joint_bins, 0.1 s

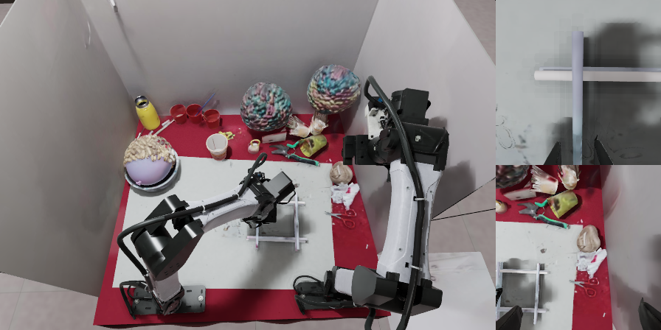R joints -14 78 100 -84 -5 -11, 281 -279 307, 48 -1 -88, -2 -100 0, 92. L joints -53 103 66 -47 -8 -48, 226 -26 38, 19 -2 -98, -6 -100 0, 24. Camera -96 5 931, 49 -1 -87, -3 -100 -1

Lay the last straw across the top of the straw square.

128 128 128 128 128 128 255 129 127 128 128 129 127 118
